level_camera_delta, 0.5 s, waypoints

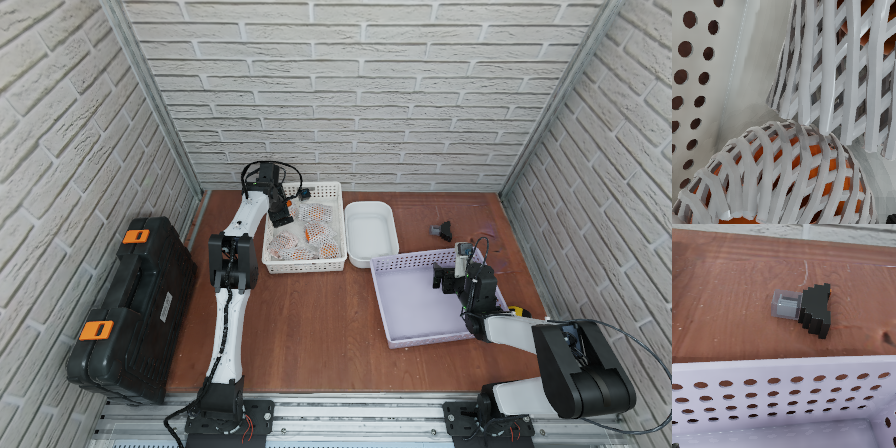R 343 806 499, 1 43 90, 100 -7 2, 93. L -179 843 751, 14 85 50, 32 44 -84, 93. Camera 897, 0 78 63, 100 0 0

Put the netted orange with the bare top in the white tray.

L502510510502500500500
